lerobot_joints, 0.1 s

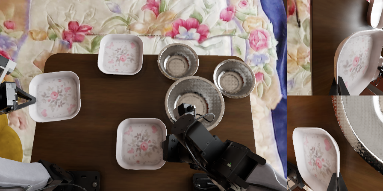R joints 48 48 20 -32 -10 54, 109 -53 45, 18 48 -86, 0 -87 -49, 2. L joints 44 99 63 -72 33 41, 224 328 79, 19 -57 -80, 10 -80 59, 2. Camera 55 4 719, 28 1 -96, 2 -100 -1
{"right_j1.pos": 48.3, "right_j2.pos": 48.3, "right_j3.pos": 20.2, "right_j4.pos": -32.2, "right_j5.pos": -10.0, "right_j6.pos": 53.7, "right_grip.pos": 2, "left_j1.pos": 44.4, "left_j2.pos": 99.0, "left_j3.pos": 63.4, "left_j4.pos": -72.0, "left_j5.pos": 33.3, "left_j6.pos": 40.9, "left_grip.pos": 3}

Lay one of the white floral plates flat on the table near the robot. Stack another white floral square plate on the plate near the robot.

{"right_j1.pos": 48.3, "right_j2.pos": 50.1, "right_j3.pos": 20.1, "right_j4.pos": -30.9, "right_j5.pos": -8.3, "right_j6.pos": 53.9, "right_grip.pos": 0, "left_j1.pos": 39.5, "left_j2.pos": 91.4, "left_j3.pos": 55.3, "left_j4.pos": -68.6, "left_j5.pos": 33.4, "left_j6.pos": 36.2, "left_grip.pos": 0}
